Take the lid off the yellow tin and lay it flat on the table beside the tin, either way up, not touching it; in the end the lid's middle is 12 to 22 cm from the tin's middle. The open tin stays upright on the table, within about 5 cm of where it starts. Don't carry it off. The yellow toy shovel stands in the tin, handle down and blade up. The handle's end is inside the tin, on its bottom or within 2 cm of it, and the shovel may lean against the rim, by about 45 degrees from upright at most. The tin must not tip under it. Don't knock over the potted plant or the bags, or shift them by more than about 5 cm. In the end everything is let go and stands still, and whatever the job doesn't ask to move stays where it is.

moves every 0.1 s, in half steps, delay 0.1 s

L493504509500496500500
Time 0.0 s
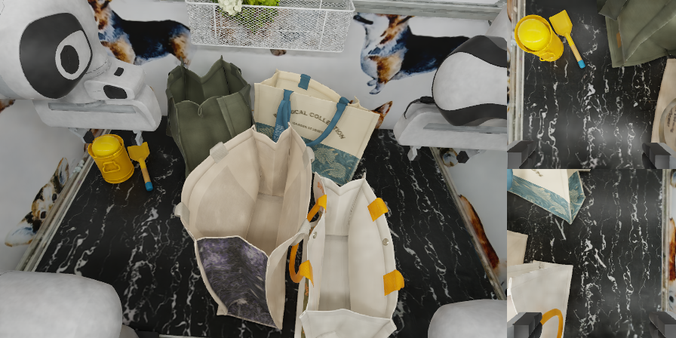C550 R595602344500600499600500495079e588516230 L441602350500600498600500497079e436517236

L485510517500492500500
L465524543500482500500
L445540566500472500500
L421562596498460500500
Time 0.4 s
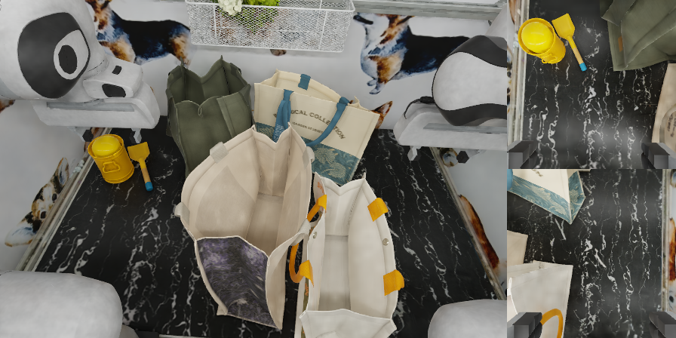C550 R595602344500600499600500495079e588516230 L439602352501600500600499500078e437516238

L402578619494454502500
L393588634492448503500
L390594644490448503500
L390600646490448503500
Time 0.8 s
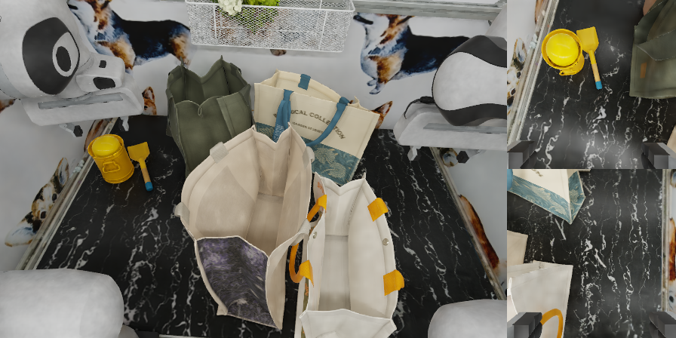C550 R595602344500600499600500495079e588516230 L427609366502600503597498523078e437512254

L392602644492450503500
L405602627492456503500
L418600612494462502500
L444582582494472500500
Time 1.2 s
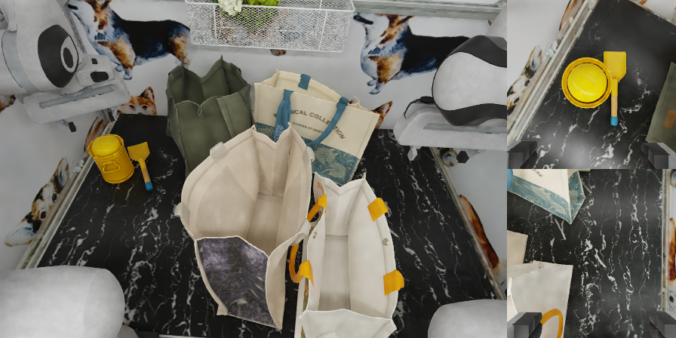C550 R595602344500600499600500495079e588516230 L412622384500600501589499545078e434511281

L464566559496480500500
L480542535498488498500
L491522521500492498500
L495510512500494498500
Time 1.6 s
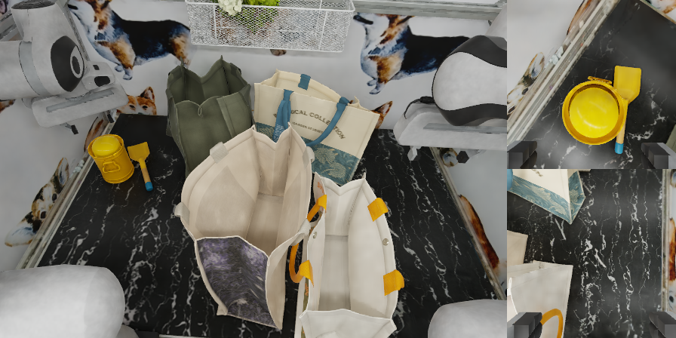C550 R595602344500600499600500495079e588516230 L406631391499600499585501552078e432514295

L497506508500494498500
L496506506
L498508504
L498510504
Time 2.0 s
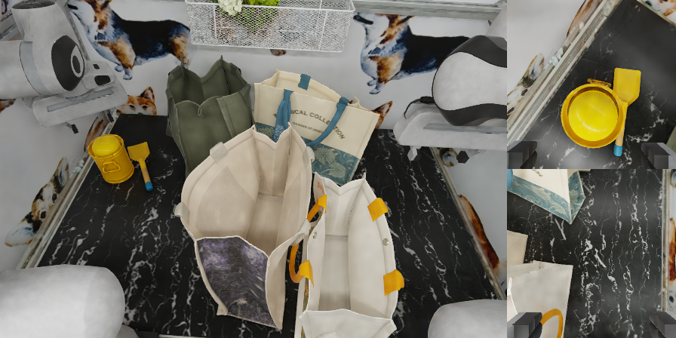C550 R595602344500600499600500495079e588516230 L406631392499600500585501553078e432515296

L498510504
L498508504
L498506504
L500502504
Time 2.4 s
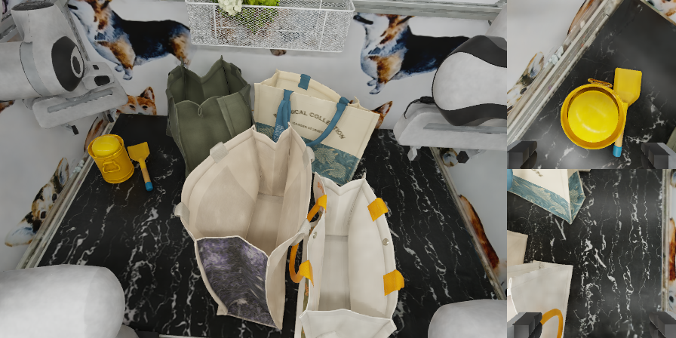C550 R595602344500600499600500495079e588516230 L406632392500600499584500555078e432515297

hold
hold
hold
hold
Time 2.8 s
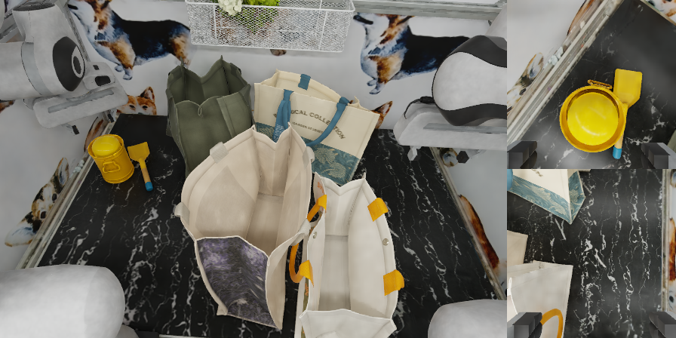C550 R595602344500600499600500495079e588516230 L406632393500600499584501555078e431516298

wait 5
L502510498
L502524498
L504552500
L504580500
L504594502
L504596502
L502578502
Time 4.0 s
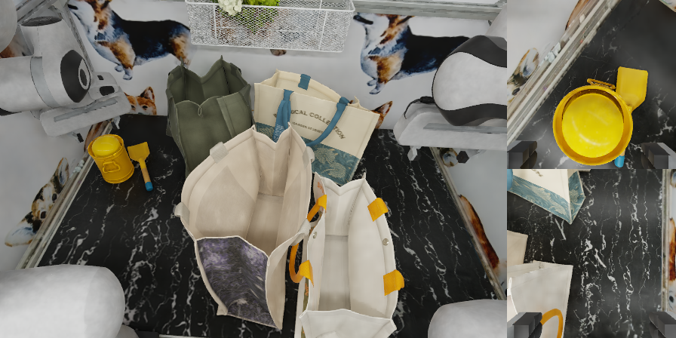C550 R595602344500600499600500495079e588516230 L406640393500600499583501555078e431518303

L502558502
L502532502
L500514504
L500504504504504500495
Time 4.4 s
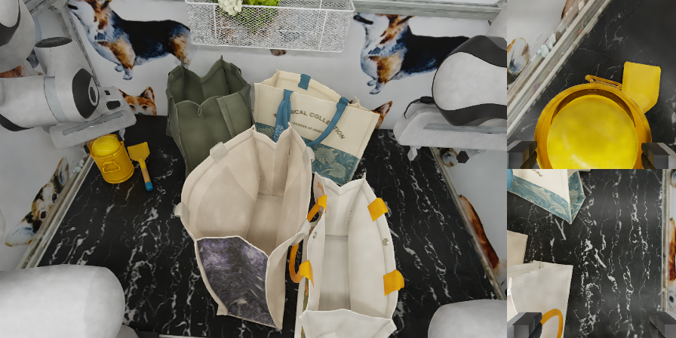C550 R595602344500600499600500495079e588516230 L406649393500600498583501556078e430521309

L500500504504504500495
L500500504504504500493
L502502502502504500493
L502502502502504500493
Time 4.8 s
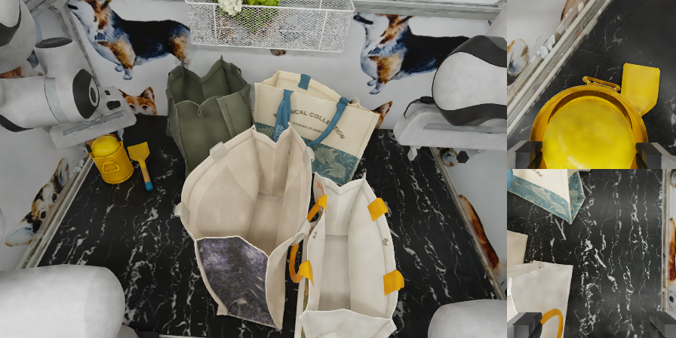C550 R595602344500600499600500495079e588516230 L406649393500600499583501556068e430521309

L500502500502504500493
L500502500500502500495
L500504498500502500495
L500504496500500500506
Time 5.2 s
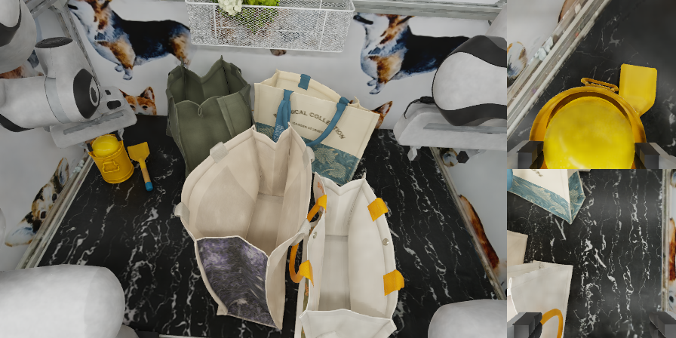C550 R595602344500600499600500495079e588516230 L406649394500600500584500554067e430521309

L500504496
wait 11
L500488498
L500474498
L499444492
L499412488
L495404454
L490404422
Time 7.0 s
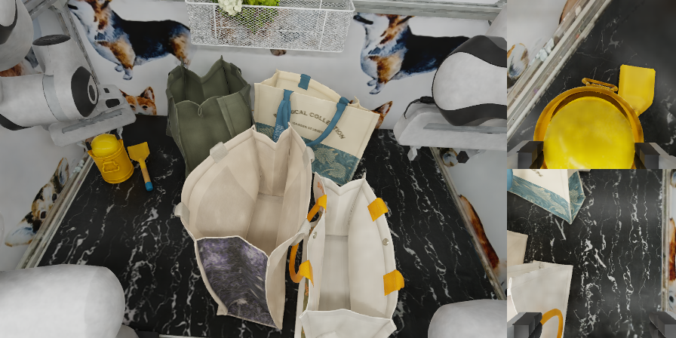C550 R595602344500600499600500495079e588516230 L406645393500600500584500555067e430519305

L483428371
L478452329
L477488311
L477512313
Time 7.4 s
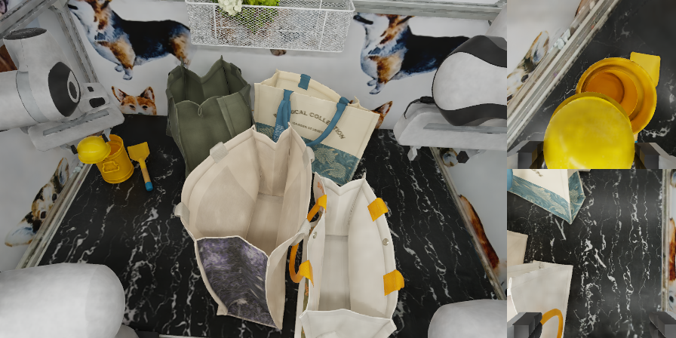C550 R595602344500600499600500495079e588516230 L404639379502600500583499556067e431514294

L486554357
L493588398502504504500
L498616446500506504500
L498638478
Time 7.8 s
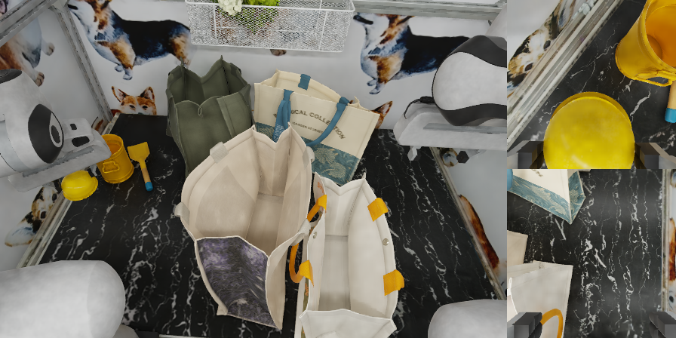C550 R595602344500600499600500495079e588516230 L401648357501600501583499556067e430512286

L496634500
L497624512494502502500
L497596518494502500500
L496568524
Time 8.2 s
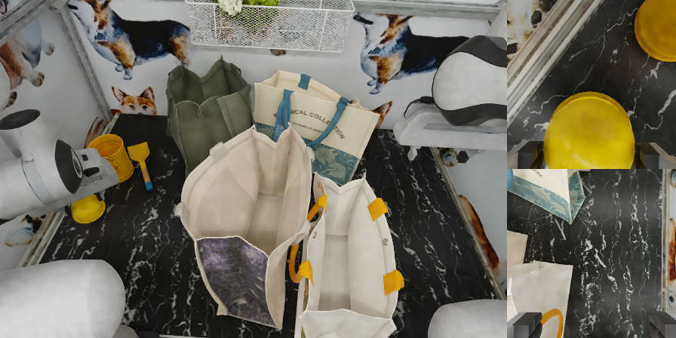C550 R595602344500600499600500495079e588516230 L402665353500600501584500555067e427518302

L492536527
L492514525
L494500523502502500514
L495502518500502500512
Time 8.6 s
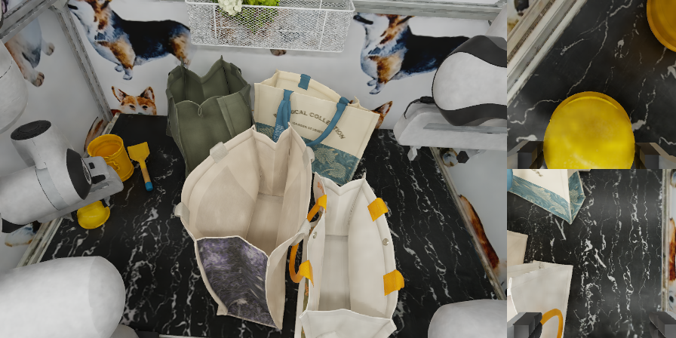C550 R595602344500600499600500495079e588516230 L402672354500600500584500555069e425522310

L497502516500502500510
L497502516
L497502514
L499502510
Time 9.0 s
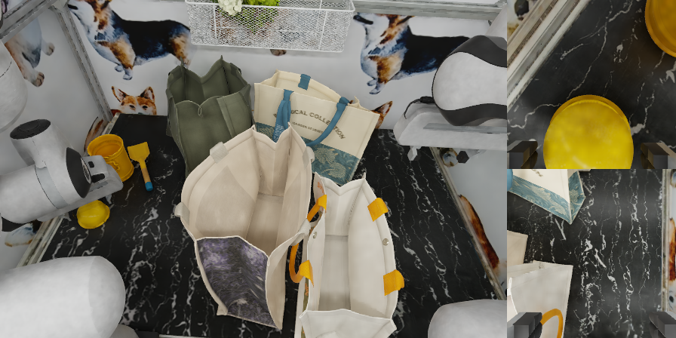C550 R595602344500600499600500495079e588516230 L401671355500600500584500554078e424522310

L500504506
hold
hold
L504498500
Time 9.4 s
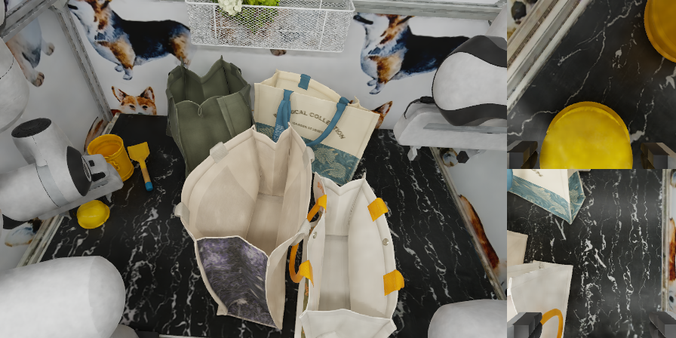C550 R595602344500600499600500495079e588516230 L401672356500600500584500554078e424523311

L504496500
L502496500
L500496498
L500496498
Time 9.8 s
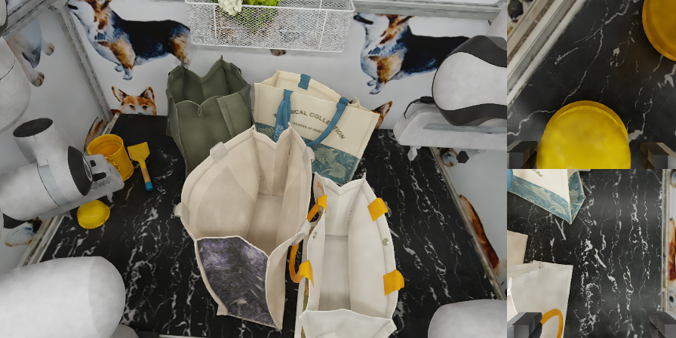C550 R595602344500600499600500495079e588516230 L401672356500600500584500554078e424523311

L498496498
L498496498
L498496498
L500496498
L500496498
L502496500
L502496500
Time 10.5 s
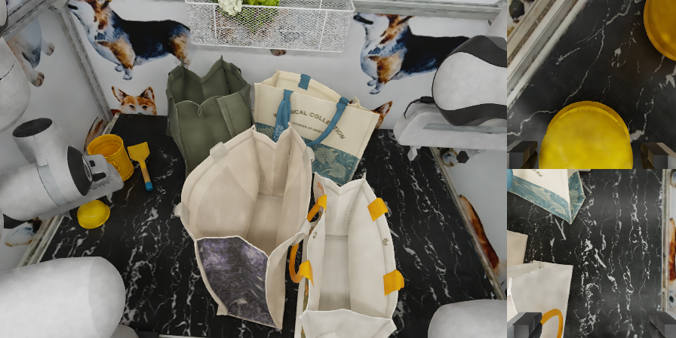C550 R595602344500600499600500495079e588516230 L401672356500600499584501554078e424523311

L502482500
L500470498
L502456500
L504448502
L514424505
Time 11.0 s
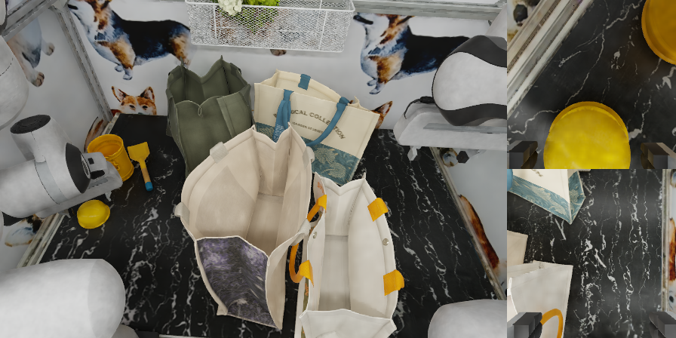C550 R595602344500600499600500495079e588516230 L401670357500600499584501554078e426521309

L523404508
L548380525
L571362539
L603382563
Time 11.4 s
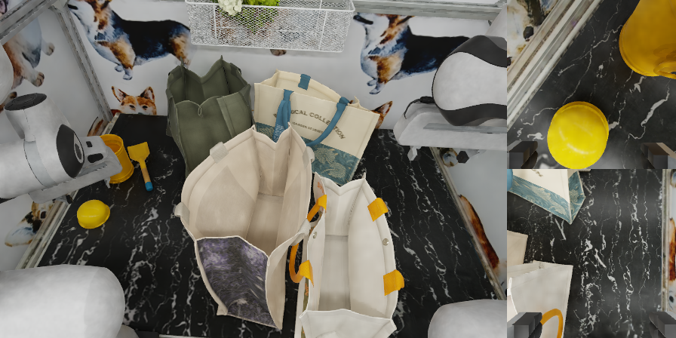C550 R595602344500600499600500495079e588516230 L404658361501600498584500554078e430516299

L620410584
L621452590
L615486592
L583508572496502504500
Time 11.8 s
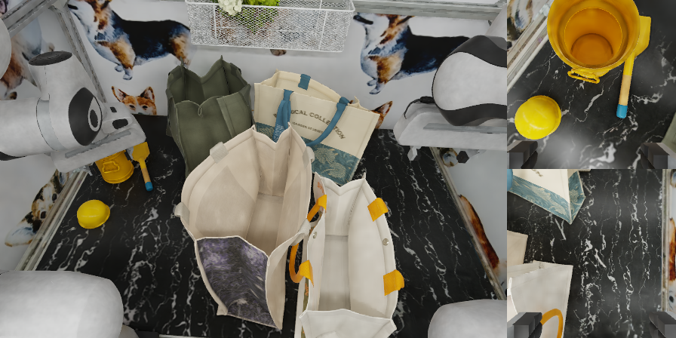C550 R595602344500600499600500495079e588516230 L425642373502600501584497554078e435512288

L552518558496502504500
L519524539
L500524524
L493520515
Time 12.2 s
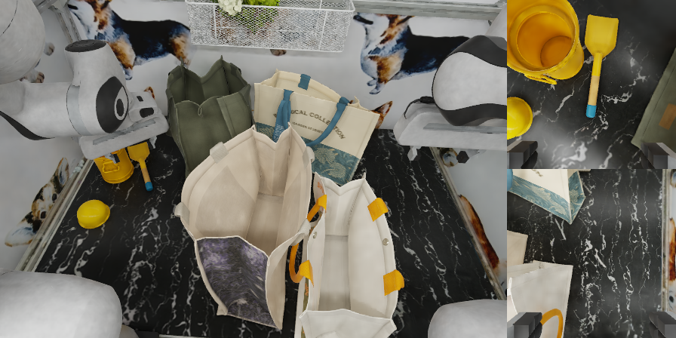C550 R595602344500600499600500495079e588516230 L432642379502600501585498553078e437513292

L493516511
L495512508
L494508506
L494506504
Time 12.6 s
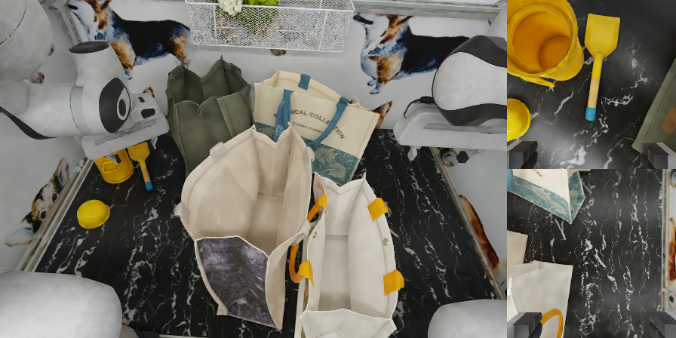C550 R595602344500600499600500495079e588516230 L432644380501600499584499554078e437514295

L496502502
hold
hold
hold
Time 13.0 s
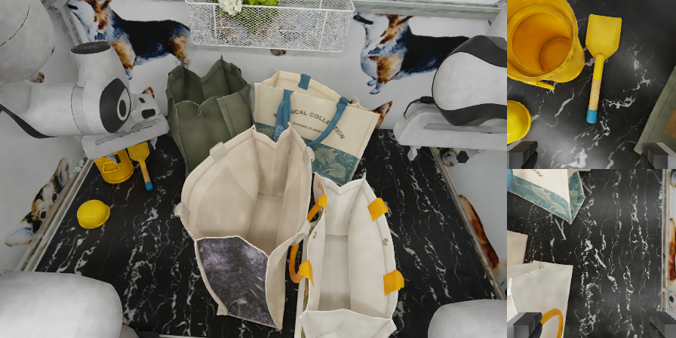C550 R595602344500600499600500495079e588516230 L432645381500600499584500554078e437514296

hold
hold
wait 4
L500510496500506500495
L498522494500512500495
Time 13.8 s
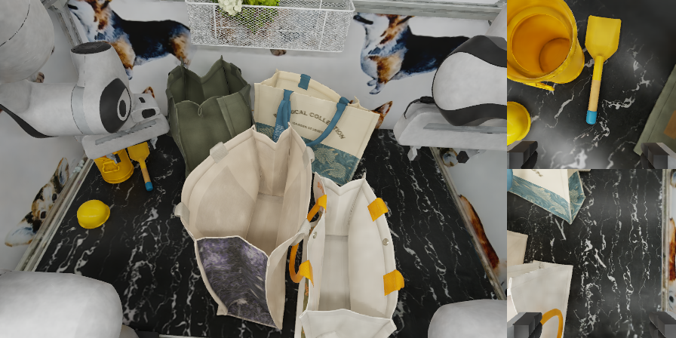C550 R595602344500600499600500495079e588516230 L432645381500600500585500553077e437514296

L497554492500522500491
L495584490500530500492
L493612492498526500491
L494628494498518500496
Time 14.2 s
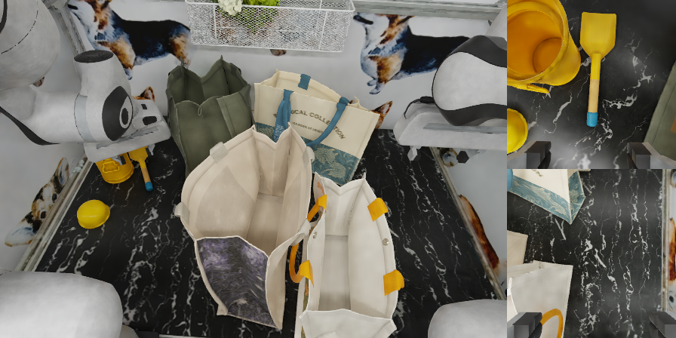C550 R595602344500600499600500495079e588516230 L432650380500600501589500546056e437516300

L496632498498510498493
L498630502498506498491
L496608506
L497588512
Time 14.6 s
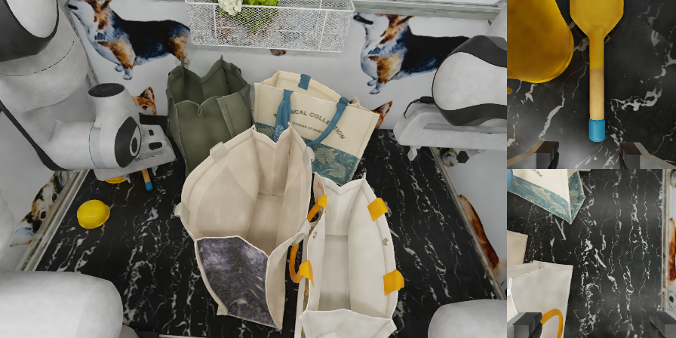C550 R595602344500600499600500495079e588516230 L431667378499600500591501541046e437523313

L495566514
L495548514
L495530512
L493518511
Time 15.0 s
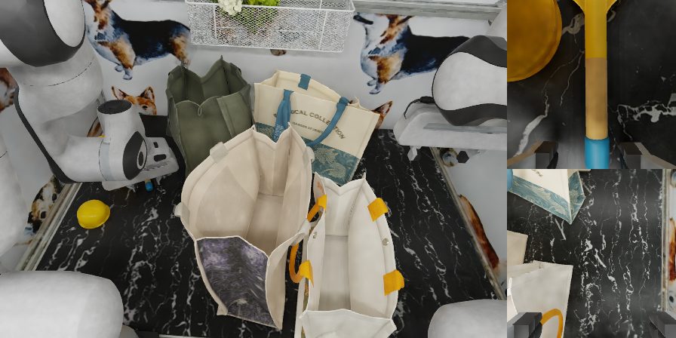C550 R595602344500600499600500495079e588516230 L432677378499600500591501540046e437529322

L493510511500500498495
L493506509500500498495
L494506506500500498491
L494506506500500498491
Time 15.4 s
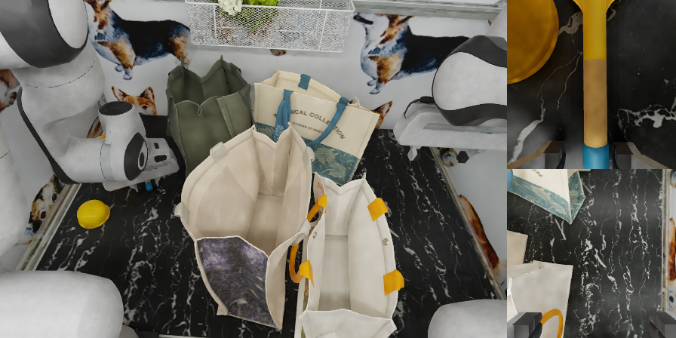C550 R595602344500600499600500495079e588516230 L432678379499600500591501541036e436530323

L494506504500500498491
L496506504500500498491
L498506502500500498491
L500504502500500500491
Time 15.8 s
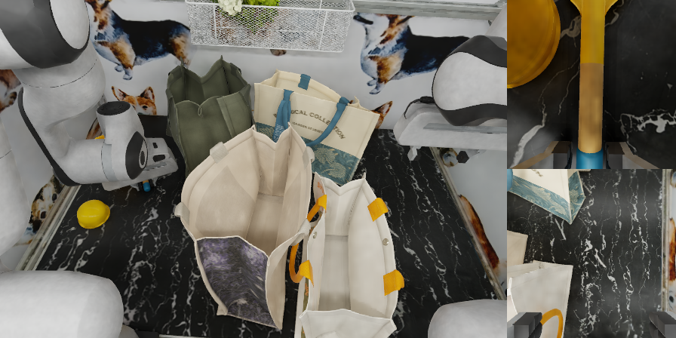C550 R595602344500600499600500495079e588516230 L431678380500600500591500540022e436531323

L500502500500500500492
L500502500498500500495
L500502498498500500495
L500502498498500500495
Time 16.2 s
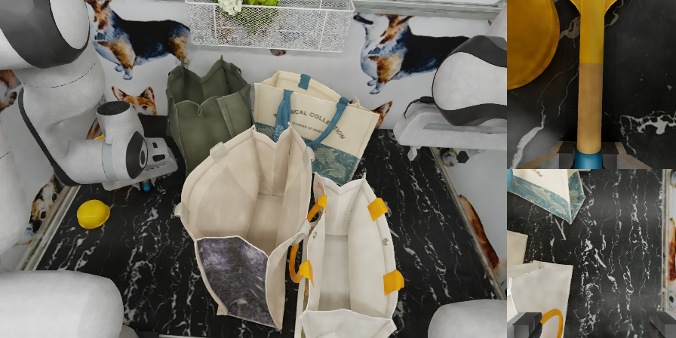C550 R595602344500600499600500495079e588516230 L431678380500600500591500540018e436531324

L500502498498500500506
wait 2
L501494492498502500500
L503486488500504500500
L508486473500518500500
L511486461500530500500
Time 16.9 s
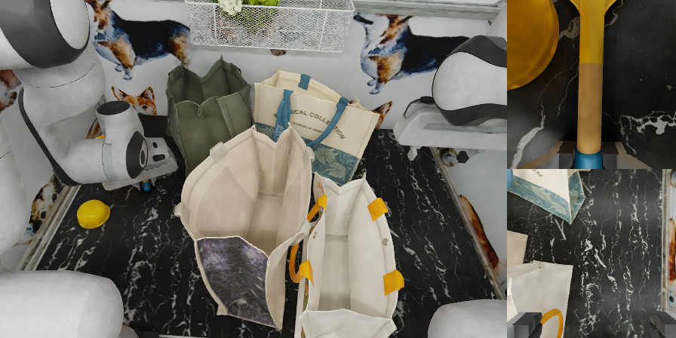C550 R595602344500600499600500495079e588516230 L431678380500600500592500539018e436531324

L517486429500536500500
L523486398500536500500
L525486370500528500500
L500500500500500500500
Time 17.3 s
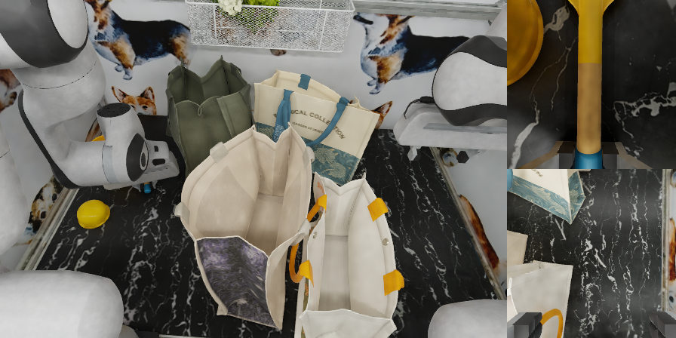C550 R595602344500600499600500495079e588516230 L432678378500600500596500529018e436530323

hold
L499500510
L498500506
hold
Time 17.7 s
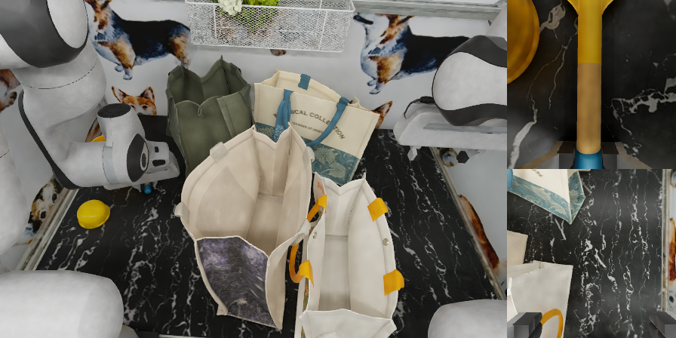C550 R595602344500600499600500495079e588516230 L432678378501600500596500528018e436530323

hold
hold
L498494500500498500517
L498486500500498502517
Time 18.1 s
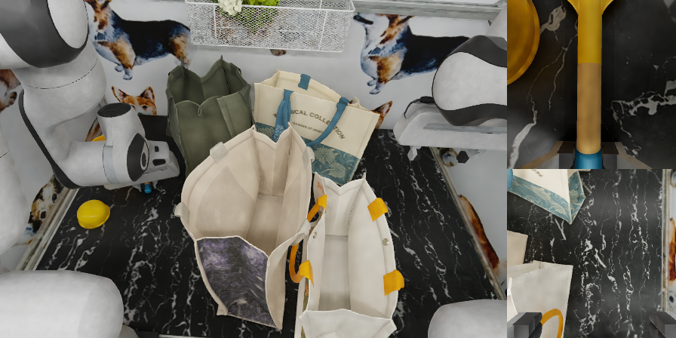C550 R595602344500600499600500495079e588516230 L432678378501600500596500529020e436530323

L498480500500500502513
L498472502
L499472492500502502495
L503472484500504502491
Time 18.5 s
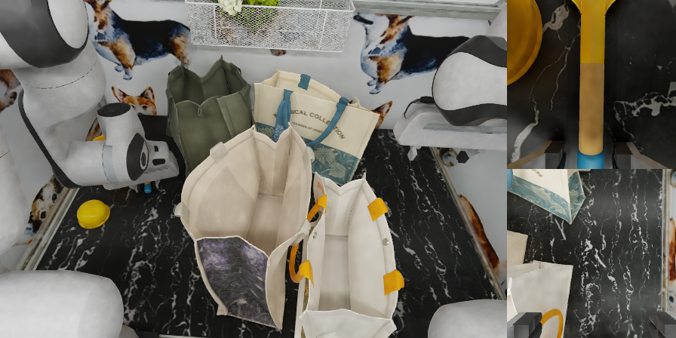C550 R595602344500600499600500495079e588516230 L432678378501600499596500529033e436530323

L509474459500508502491
L513472435502510502491
L518472411502514502491
L522470392502518502492
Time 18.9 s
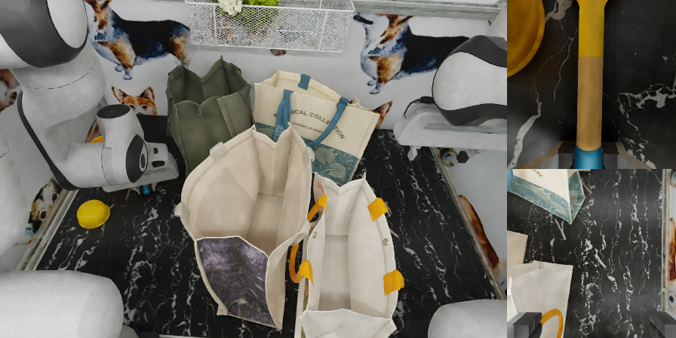C550 R595602344500600499600500495079e588516230 L432679375500600498596500529019e436530323

L524474388502520502495
L523478394502518502495
L500500500500500500506
hold
